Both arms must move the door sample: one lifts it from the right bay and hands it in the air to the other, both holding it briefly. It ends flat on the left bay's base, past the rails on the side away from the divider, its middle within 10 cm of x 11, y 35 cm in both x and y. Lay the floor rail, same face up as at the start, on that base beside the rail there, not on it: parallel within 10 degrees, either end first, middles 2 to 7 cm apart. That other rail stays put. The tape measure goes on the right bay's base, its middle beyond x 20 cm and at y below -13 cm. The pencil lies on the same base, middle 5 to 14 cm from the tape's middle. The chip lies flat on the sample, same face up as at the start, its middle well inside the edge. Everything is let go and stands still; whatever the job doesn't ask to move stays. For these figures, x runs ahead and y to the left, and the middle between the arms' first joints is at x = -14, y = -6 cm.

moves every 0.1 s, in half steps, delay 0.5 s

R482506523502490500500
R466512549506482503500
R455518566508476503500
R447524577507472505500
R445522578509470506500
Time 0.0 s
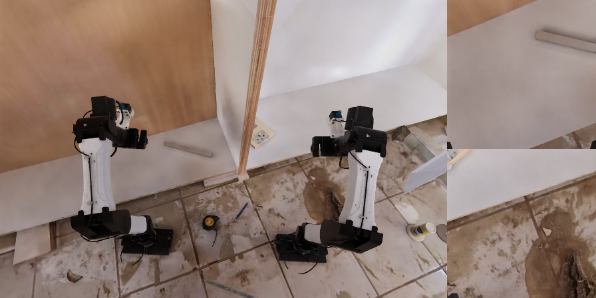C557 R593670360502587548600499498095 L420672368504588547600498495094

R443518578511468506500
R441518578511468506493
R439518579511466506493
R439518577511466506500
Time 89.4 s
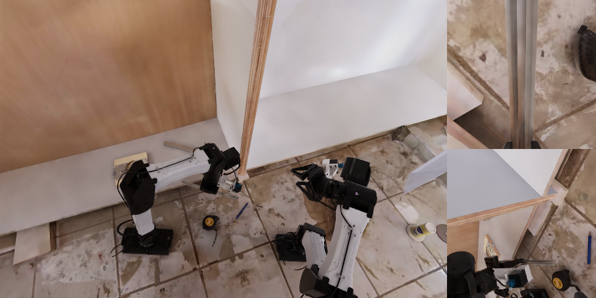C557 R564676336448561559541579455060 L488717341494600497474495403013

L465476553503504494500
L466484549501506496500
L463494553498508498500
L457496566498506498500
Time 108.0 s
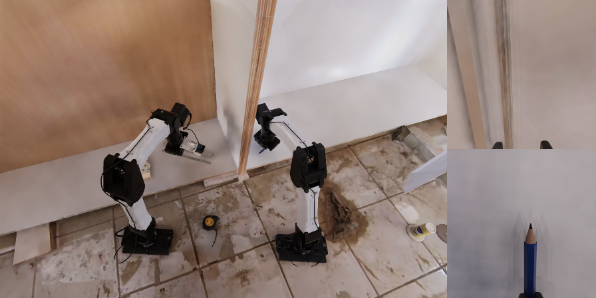C557 R551722395512599512567501426007 L456708380506599511472512405027

R519534509497500493500
R515532505497498493500
R510520502
R504506503
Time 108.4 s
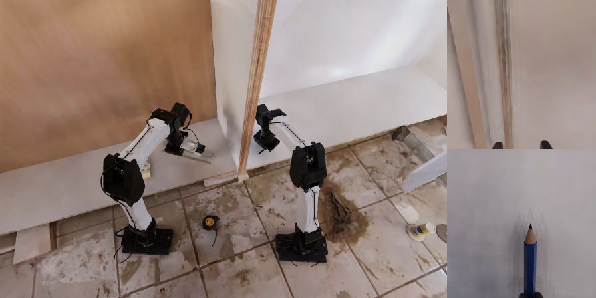C557 R551724396512599512567501426007 L456708380506599511472512405027

hold
hold
hold
hold
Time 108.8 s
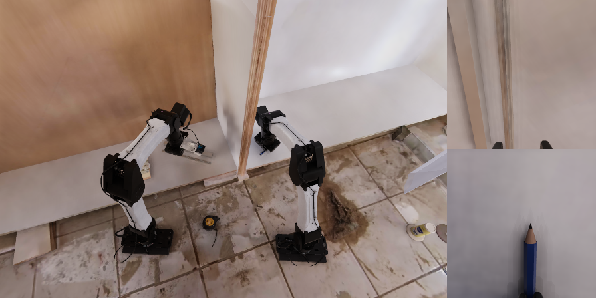C557 R553727396514598511567499426007 L456708380506599511472512405027

hold
hold
R500504498
R500504498
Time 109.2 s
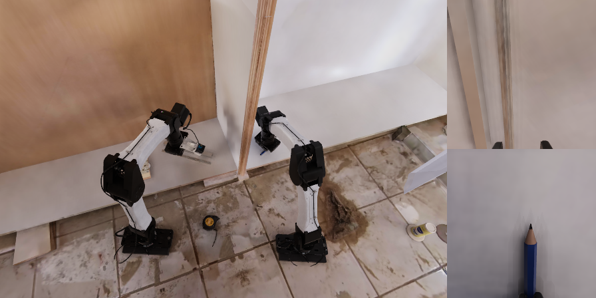C557 R553728397514598511568498427007 L456708380506599511472512405027

R503504496
R500502498
R500504498498502500519
R500502498498502500519
R498502498500502500513
R496504501
R496504501
R496504501
R497472495499498504500
R499440492
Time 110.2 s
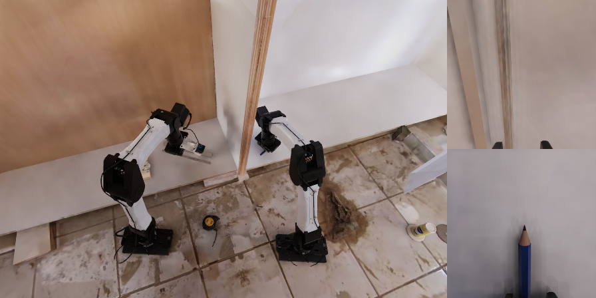C557 R554727396516598511568497427024 L456708380506599511472512405027

R507412471499486504500
R516386450501476506500
R520386426501466506508
R522386414501460508508
R517406418501462508500
R511426417499458508505
R508440412495454507505
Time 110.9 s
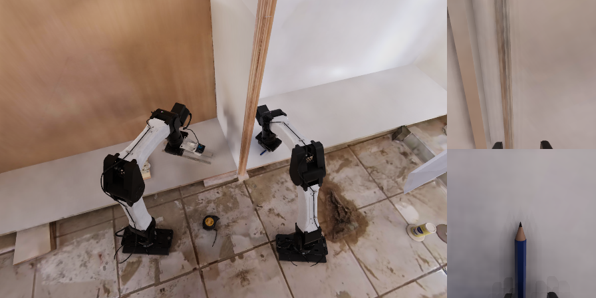C557 R555725395516598510570495428025 L456708380506599511472512405027

R503446421497460508500
R497444420499458508500
R492444414501454508500
R490452425501460508500
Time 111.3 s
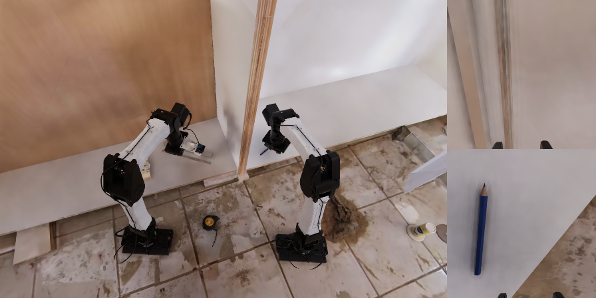C557 R559712384514598512580496441033 L456708380506599511472512405027

R480452422501456508508
R471456418501452508508
R473466429499460508505
R470464422500456510505
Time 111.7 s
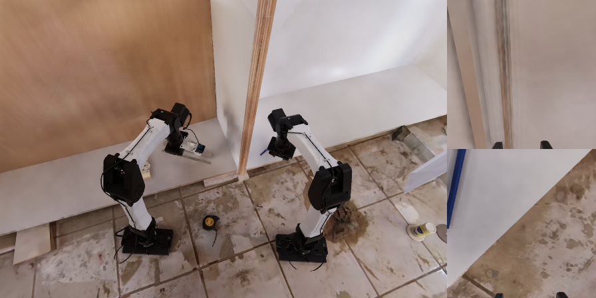C557 R562708373511599511590495457037 L456708380506599511472512405027

R468466420500454510505
R460470407500446510507
R459468404500442510505
R458472410500442510507
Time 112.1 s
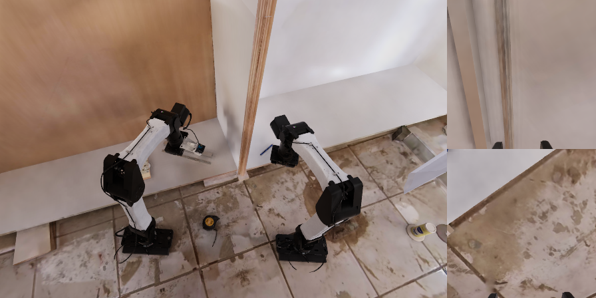C557 R561705362509599512597494476044 L456708380506599511472512405027

R457478414498442510505
R454482422498442512507
R451486427496442512505
R445488437498444512507
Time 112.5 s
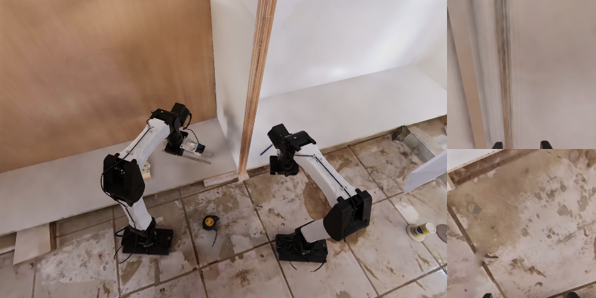C557 R557703351505599512600495498052 L456708380506599511472512405027

R442490442498444512500
R437492451498444512507
R431492461498444514500
R425494466498444514507
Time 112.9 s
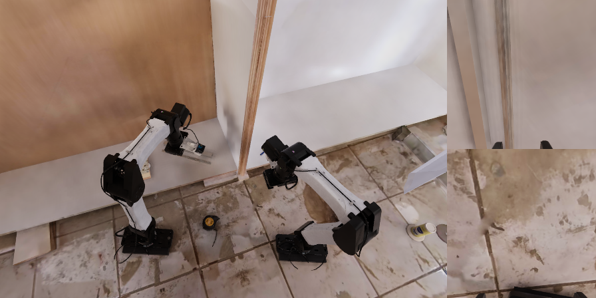C557 R551703339500599512596497527061 L456708380506599511472512405027

R420498467498444514500
R416500468498442514506
R416498470499442516500
R411498472499444516507
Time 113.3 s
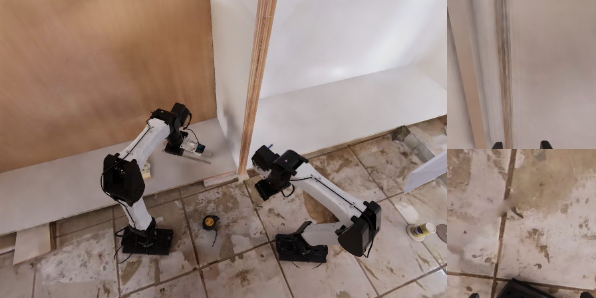C557 R544704332497599510585497553069 L456708380506599511472512405027

R409496471501444516505
R406494469501442518507
R402490468501442520505
R400490468501442520507
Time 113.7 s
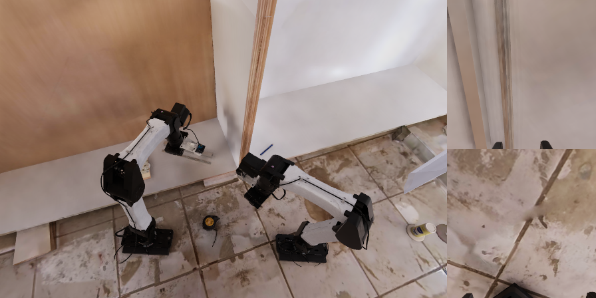C557 R534708328495600506567499574077 L456708380506599511472512405027

R400492466501442520505
R399496461501442520507
R399498459499442520505
R401502460499444520500
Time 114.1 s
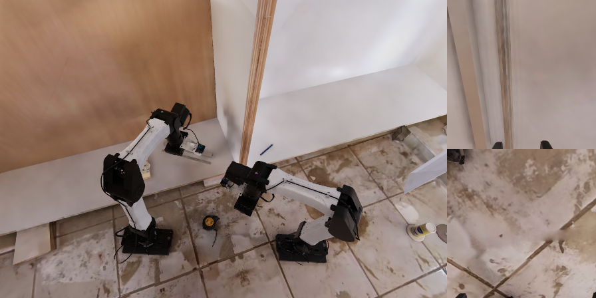C557 R524713324494600504544499590085 L456708380506599511472512405027

R409502463499450520500
R422498467499458520500
R433496473497468518500
R443492477497476518500
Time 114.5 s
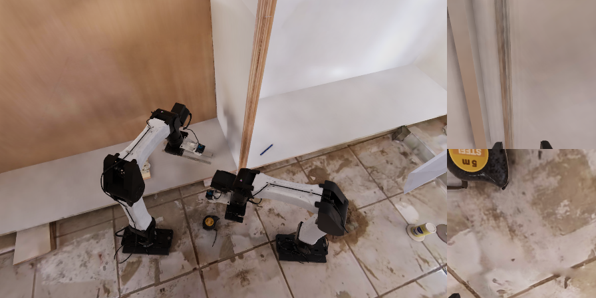C557 R512717320491600502517500598094 L456708380506599511472512405027

R449492480495480517500
R455488479495484515500
R461488478494486513500
R465490476494488513500
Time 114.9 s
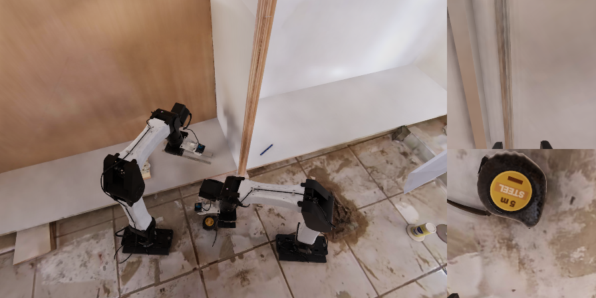C557 R503724316490599500495499600094 L456708380506599511472512405027

R467490477494488511500
R469490477494490511500
R474492475492490509500
R477486478492492509500
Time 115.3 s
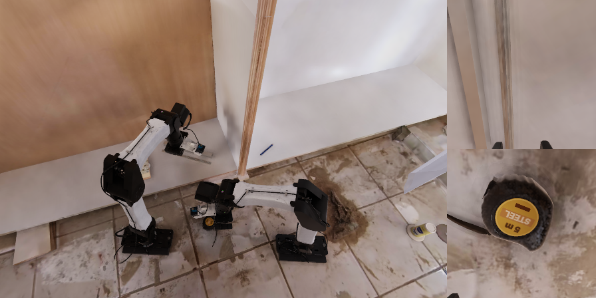C557 R499727316488599500487498599094 L456708380506599511472512405027

R481482479492492509500
R483480479492494509500
R483480477492494509500
R485480477492494509500
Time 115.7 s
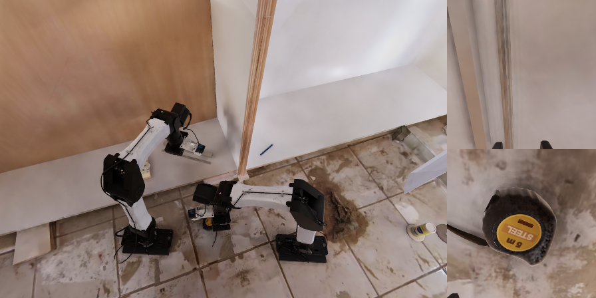C557 R497729315486599501484497599094 L456708380506599511472512405027

R485480479493494507500
R488480488497496508500
R490480496499498506500
R494484499
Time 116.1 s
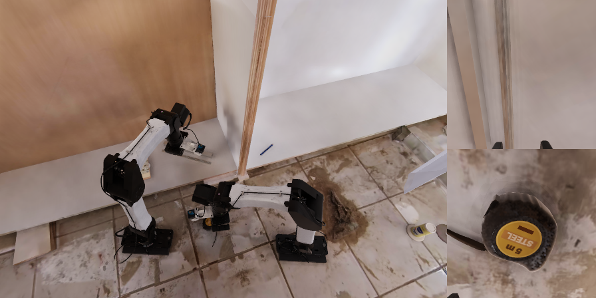C557 R496730315486599500483497599094 L456708380506599511472512405027

R496484501
R500488502
R500492502
R502496500
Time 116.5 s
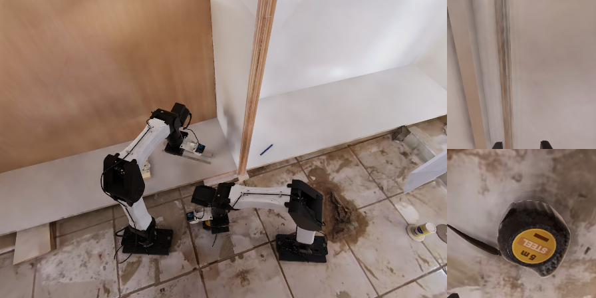C557 R495729313484599497481500598094 L456708380506599511472512405027

hold
hold
hold
hold
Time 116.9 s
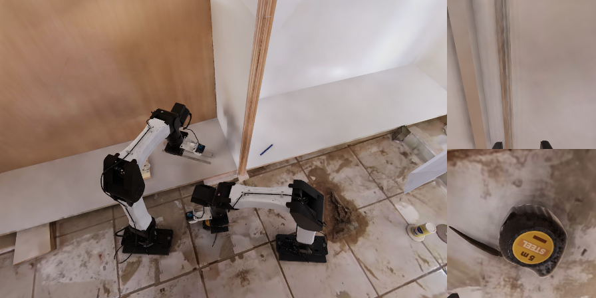C557 R494728312483598497481500598094 L456708380506599511472512405027

R481524503
R461546504
R459572504
R465594503
R481576503
R491560503
R496550501
R500544502498504498493
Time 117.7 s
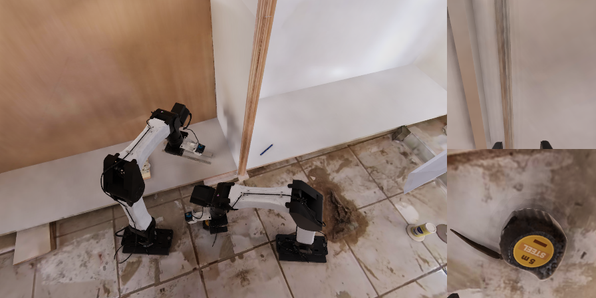C557 R492729312482598497480500598094 L456708380506599511472512405027

R506544499499504494493
R510540500499504492486
R510538500497504491486
R510538500497504491486
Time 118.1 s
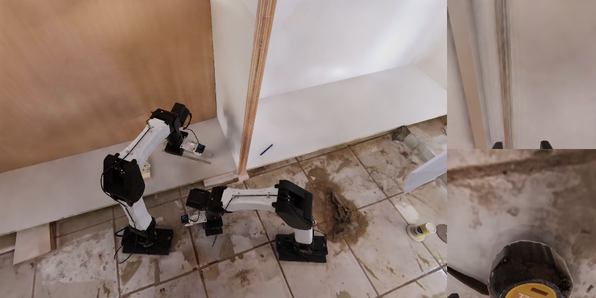C557 R488736312481598497479499598094 L456708380506599511472512405027

R512536500497504491486
R512532500499504492486
R508518501499504496486
R504508501500502498486
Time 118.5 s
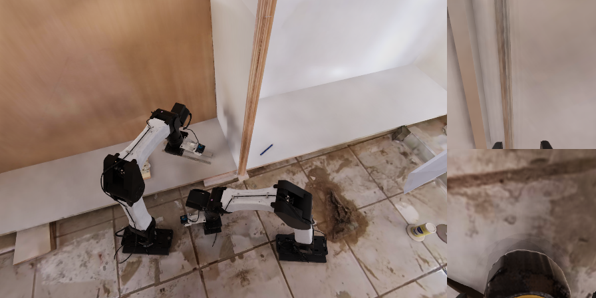C557 R487737313479598497479498598080 L456708380506599511472512405027

R504508501500502498493
R504508501500502498493
R504496501500500498493
R504482501
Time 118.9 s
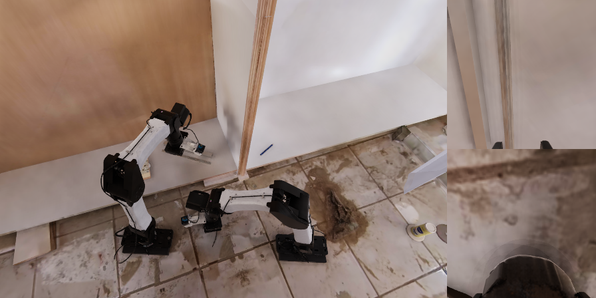C557 R488740312482598497480500598063 L456708380506599511472512405027

R504450501
R502418500
R500420502
R489428504503500507490
